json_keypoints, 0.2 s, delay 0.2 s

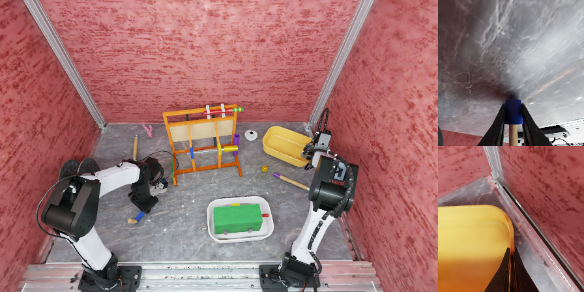R 491 -510 65, 63 -34 -70, -52 -85 -6, 6. L 238 233 25, -15 12 -98, -63 -78 1, 24. Camera -131 -60 883, 63 -1 -77, -1 -100 0
{"right": {"points": [415.2, -469.3, 148.9, 497.5, -498.4, 65.5, 483.9, -520.8, 64.0]}, "left": {"points": [256.7, 219.5, 142.6, 224.6, 216.3, 25.0, 252.2, 250.4, 24.7]}}

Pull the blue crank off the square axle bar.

{"right": {"points": [386.7, -470.3, 149.7, 463.5, -503.2, 63.0, 453.4, -520.4, 62.9]}, "left": {"points": [253.9, 220.6, 137.2, 224.8, 222.5, 19.8, 244.4, 246.7, 19.5]}}
